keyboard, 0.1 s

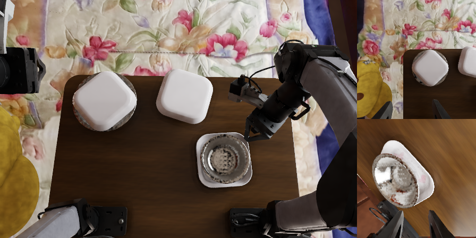R 189 657 151, -32 89 -33, 64 46 62, 36. L -263 430 211, 0 88 47, 100 1 -1, 53. Camera 747, 1 96 27, 100 -1 0

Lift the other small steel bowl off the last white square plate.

R> a4 f8 s5 x1
